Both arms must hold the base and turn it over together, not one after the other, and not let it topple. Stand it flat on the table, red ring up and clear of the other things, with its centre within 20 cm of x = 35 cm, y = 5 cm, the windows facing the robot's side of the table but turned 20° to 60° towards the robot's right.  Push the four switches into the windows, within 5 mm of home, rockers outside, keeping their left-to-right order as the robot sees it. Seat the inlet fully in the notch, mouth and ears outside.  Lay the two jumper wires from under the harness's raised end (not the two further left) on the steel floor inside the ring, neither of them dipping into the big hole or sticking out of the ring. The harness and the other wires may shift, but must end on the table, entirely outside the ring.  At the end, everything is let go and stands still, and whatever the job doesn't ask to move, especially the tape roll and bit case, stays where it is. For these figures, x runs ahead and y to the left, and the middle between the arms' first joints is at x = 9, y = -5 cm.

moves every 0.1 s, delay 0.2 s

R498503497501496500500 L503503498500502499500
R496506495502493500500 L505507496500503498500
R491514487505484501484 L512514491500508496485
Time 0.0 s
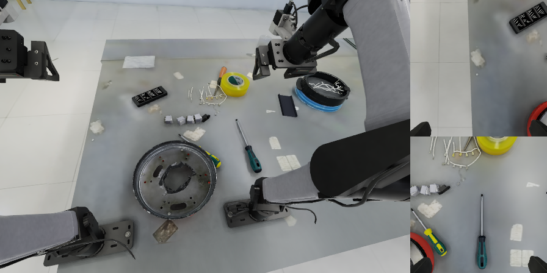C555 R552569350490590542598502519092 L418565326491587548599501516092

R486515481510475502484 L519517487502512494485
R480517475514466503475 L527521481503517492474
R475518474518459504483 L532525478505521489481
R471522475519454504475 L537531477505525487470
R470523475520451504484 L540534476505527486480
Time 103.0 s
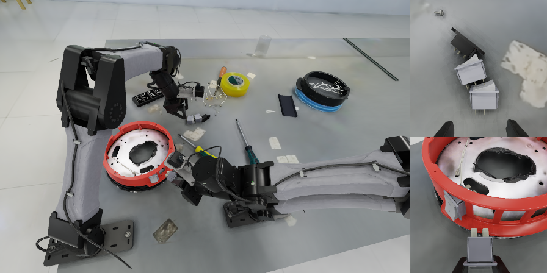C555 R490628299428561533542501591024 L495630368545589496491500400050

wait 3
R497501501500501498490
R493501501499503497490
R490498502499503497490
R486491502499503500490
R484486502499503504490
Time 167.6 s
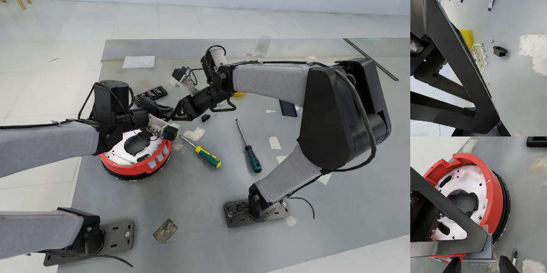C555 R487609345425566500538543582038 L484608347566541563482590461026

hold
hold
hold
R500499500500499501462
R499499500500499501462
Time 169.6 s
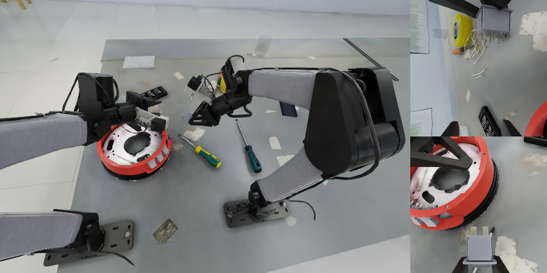C555 R500614343425566501520522596024 L474606352562544565487587453040

R496523465511470508490 L463491519460471484500
R493520468505479507490 L461506509457468484500
R490519470501485506490 L461513500455467484500
R485518473497491505490 L462516485459463486500
R483518478495495505490 L462515477463459488500
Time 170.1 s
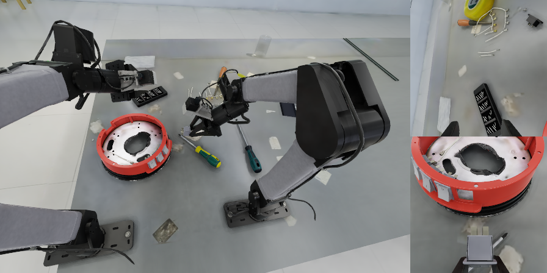C555 R499622337424564488484498599024 L462593361552555566519568429040

R483514482494498504490 L462517466465456490500
R485512484492500503490 L460509460469455492500
R486509486491500503490 L458500459473454494500
R488509486490501502490 L457497458474453494500
R493508485490501501490 L458500457474453495500
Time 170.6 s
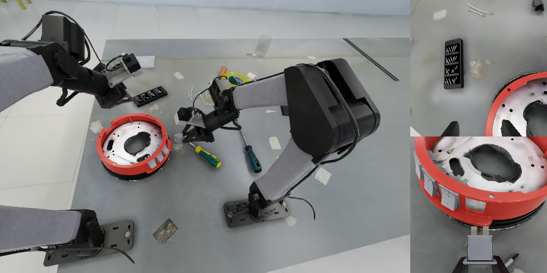C555 R493626335424563486477493597024 L450597352532576557560531426040

R496506484490501501490 L459503455473453495500
R499506484490501501490 L460503453472454495500
R501506483490500501490 L460501452473454495500
R501507482490500500490 L461501451473454495500
R501507481490500500490 L463504450472455495500
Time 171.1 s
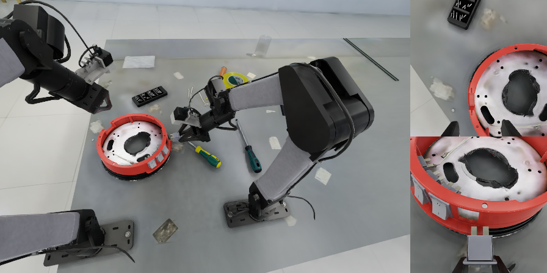C555 R491627336423562487477492597024 L437595339510589544592508462040

R501505483491500501490 L470510452470455494500
R501502488493500501490 L477516455469456494500
R500500493495500501490 L494530458472456499500
R500499496 L507539460474455504500
R500500498 L517545466478459508500
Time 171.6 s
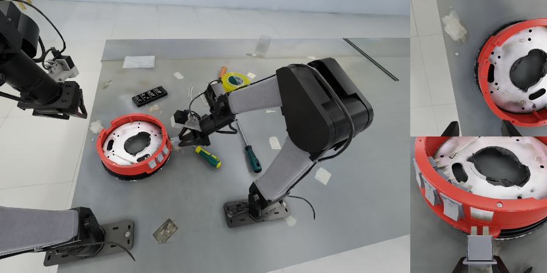C555 R491628332423561483478499597024 L426595326501598520599496513040

L521544472480463509500
L513533481486469510500
L505526488489475510500
L498517493493482508500
L495512494494489507500
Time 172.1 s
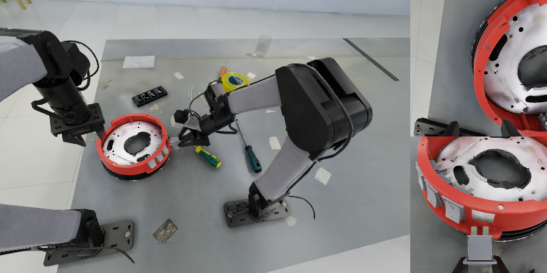C555 R490628331422560482478500597024 L435609316495600497586506551040

L493509494495494506500
L494508494495497505500
L494508493495498505500
L494508493494499505500
L495507494495499504500
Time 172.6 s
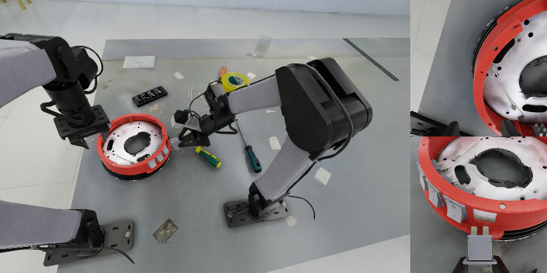C555 R491628331422560481478501597024 L435610316493600495579509560040

L496504496496500503500
L498502496
L499500498
L500500498
L501500498
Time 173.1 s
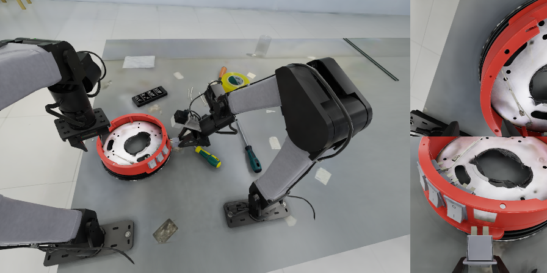C555 R491628331422560481478501597024 L434612315489599491578514561040

L501500498
L501500498
L501500498
L501500498
L501499498
L500499498
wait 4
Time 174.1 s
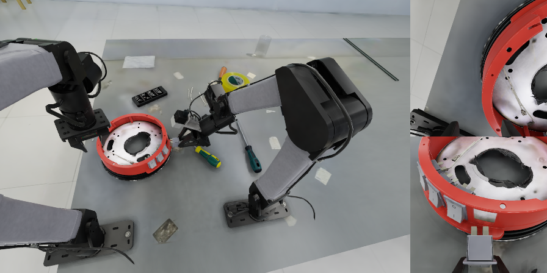C555 R491628331422560481478501597024 L434612315488599490578515560040

hold
R499499500501499501490
R497498500502499503490
R495497500502499502490
R492497500502499502490
R491498499
R491498501
R492498503
R493498504
R495499504
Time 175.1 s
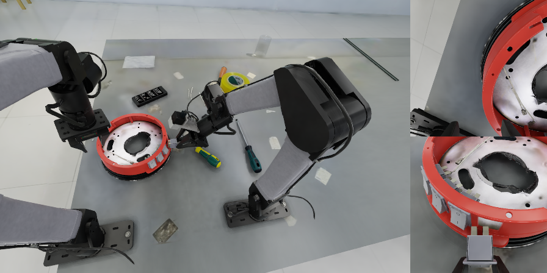C555 R489628330423560480476501597024 L434612315488599490578515560040

R496499504
R497499504
R497498504
R497498504
R497499504
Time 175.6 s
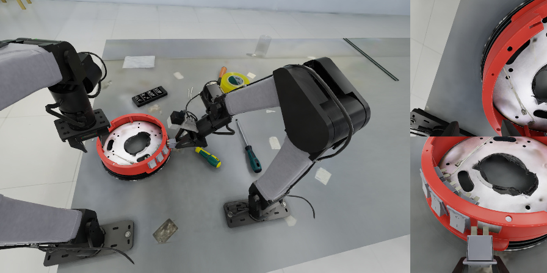C555 R488628330422560480476502597024 L434612315488599490578515560040

R498499503
R498499502
R499500501
hold
hold
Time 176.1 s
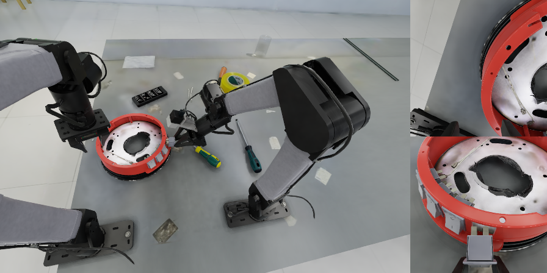C555 R487628331422559481477500597024 L434612315488599490578515560040

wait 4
R498500500
R495500500
R495500500
R496500501
R498499502
R498499502
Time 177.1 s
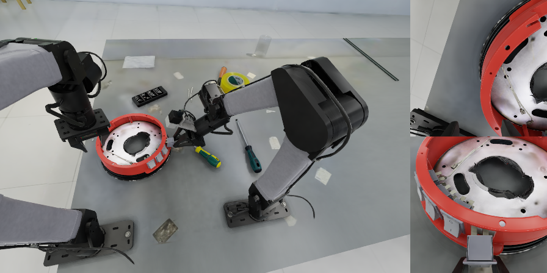C555 R486628330422559481477500597024 L434612315488599490579515560040

R498499502
R498499502
R498499502
R499499502
R499499502
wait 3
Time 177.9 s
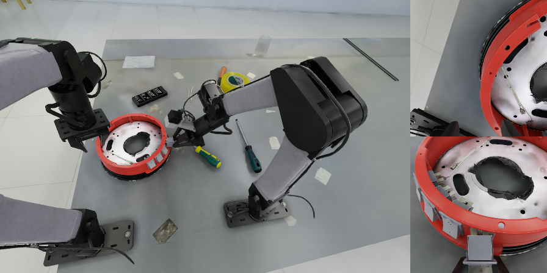C555 R486628331422559481477500597024 L434612315488599490579515560040

hold
hold
R498501500
R496502500
R497502500
R498501500
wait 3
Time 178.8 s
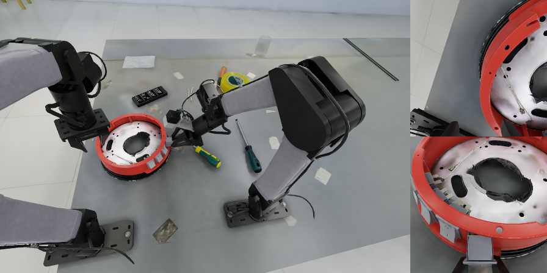C555 R485628331422559481476500597024 L434612315488599490579515560040

R500501500
R499501501
R497501500
R496500500500501499490
R495500499500502498490
R495500499500502497490
R497500499500502497490
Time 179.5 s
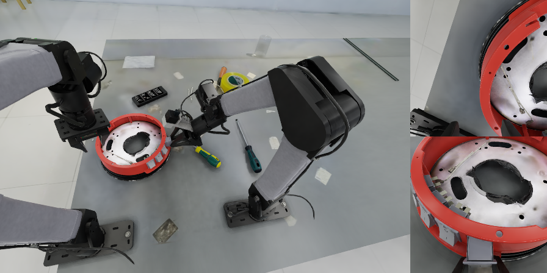C555 R484628331422559481476500597024 L434612315488599490579515560040

hold
hold
hold
hold
hold
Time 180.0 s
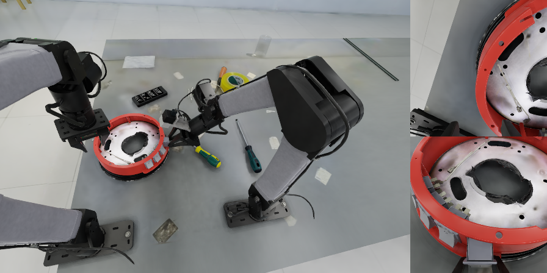C555 R482628331422560482477500597024 L434612315488599490579515560040

R502500500
R502500500
R502500500
R502500500
R502500500
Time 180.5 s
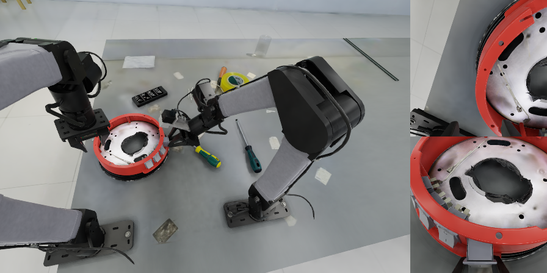C555 R482628331423561482478500598024 L434612315488599490579515560040

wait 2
R500500500500500501490
R499499499500499502490
R497499498
R496499497500500500490
R496499497
R496499497
R497499497
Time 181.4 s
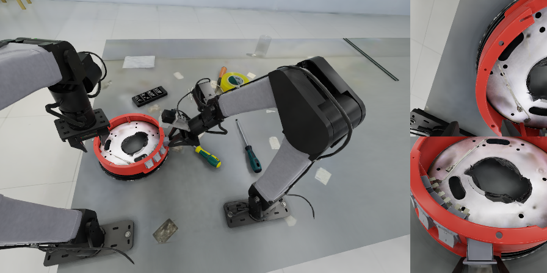C555 R482628331423561483479500598024 L434612315488599490579515560040

R497499498
R497499498
R497499498
R497499498
R497499498
R498500498
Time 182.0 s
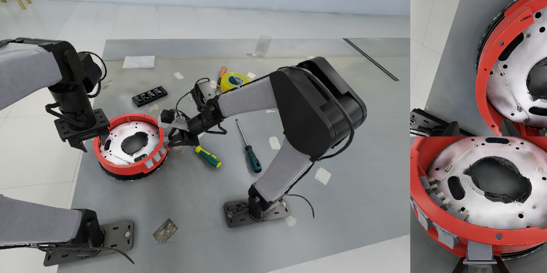C555 R482628331424563484479500598024 L434612315488599490579515560040

hold
hold
hold
hold
hold
hold
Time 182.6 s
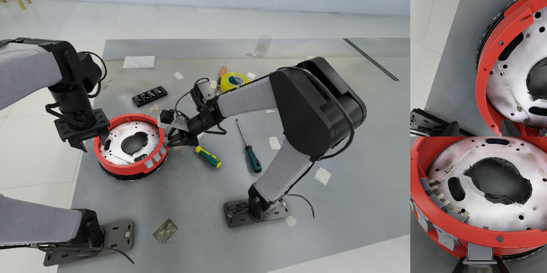C555 R481628331423562484479499598024 L434612315488599490579515560040

hold
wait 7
L498507501
R500500499 L497514502
R500499500499500501514 L495524503
R500499500499500501511 L493532503
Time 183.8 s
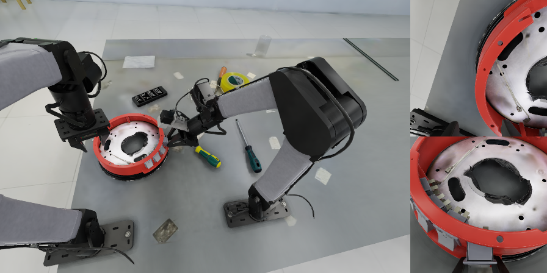C555 R481628331423562484479499598024 L434612315488599491579515560040

R500499500499500500509 L493527503
R501501502 L495525504
R502503503 L497524505
R502503503 L497521502
R505502503 L497521502
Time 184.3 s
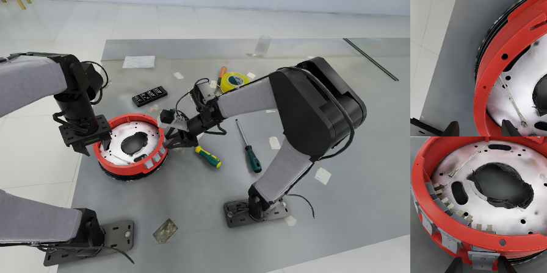C555 R481627330422560482478500598034 L433619315489599490579515560040

R508502504 L497520502
R508502503 L498518501
R509502504 L498515500
R510501503 L498511500
R512500503 L498509499
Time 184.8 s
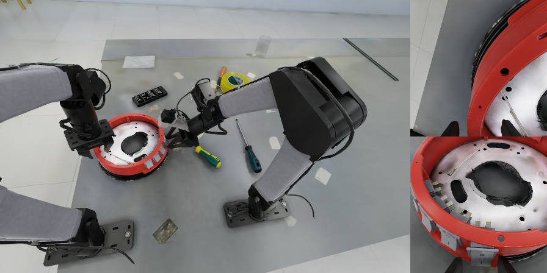C555 R482627330422560483479500598034 L433624316488599491579515559040

R512500502 L498509498
R512499502 L498509497
R509498500 L498508498
R506497499 L498505499
R503496498 L499502501
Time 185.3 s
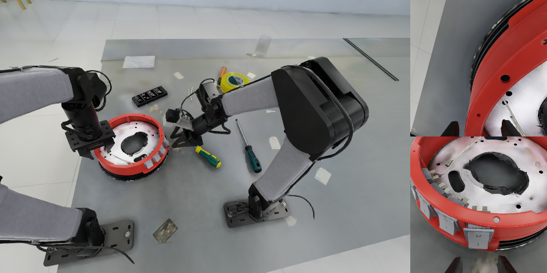C555 R485628332423561484480501598034 L432625316488599491579515560040

R503496499
R502496499
R502496500
R501496500
R501496500
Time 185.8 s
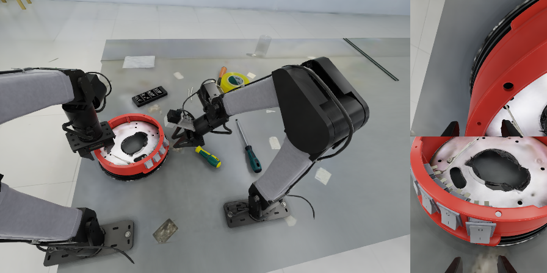C555 R486628331423562483479501598034 L432626316489599491579515560040

R500496500
R500496501
R500497501
R500498501
hold
